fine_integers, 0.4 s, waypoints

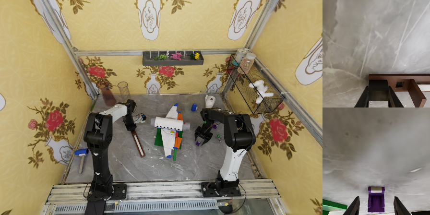R 274 -245 26, -30 24 -92, -62 -79 -1, 47. L 382 217 27, 0 -3 -100, -91 -42 1, 25. Camera -109 17 849, 64 -1 -77, -2 -100 0
27390,-24545,2602,-27954,9683,5505,4746,38227,21707,2717,26303,-16736,213,2540

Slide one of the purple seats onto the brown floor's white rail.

27088,-24184,1621,-27917,9820,5482,4806,38227,21707,2717,26303,-16736,212,1162
